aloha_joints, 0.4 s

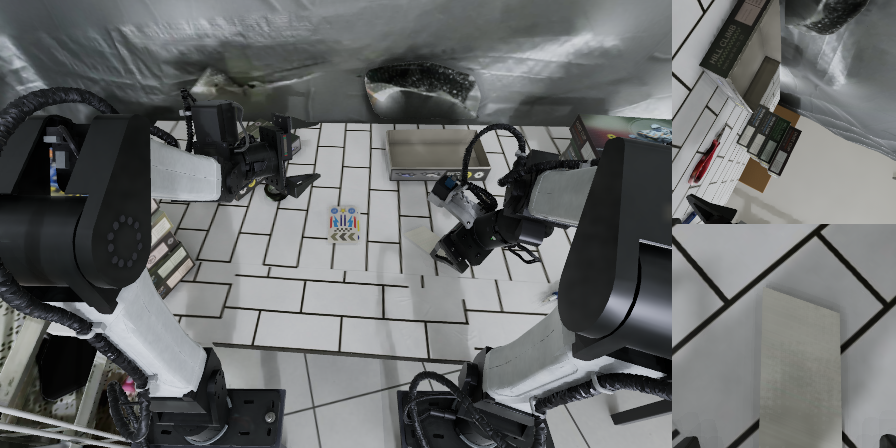R joints -19 87 42 -29 -29 -59, 292 -203 46, 38 38 -84, 71 -71 -1, 78. L joints -1 97 47 24 51 -91, 415 53 165, 55 -79 -27, 44 0 90, 94. Camera -83 -4 580, 62 2 -79, 1 -100 -2
[-0.011, 1.690, 0.825, 0.416, 0.897, -1.582, 1.00, -0.324, 1.516, 0.727, -0.506, -0.505, -1.034, 0.83]

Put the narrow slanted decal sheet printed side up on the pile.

[-0.011, 1.690, 0.825, 0.416, 0.897, -1.582, 0.99, -0.323, 1.571, 0.703, -0.417, -0.506, -1.022, 0.83]
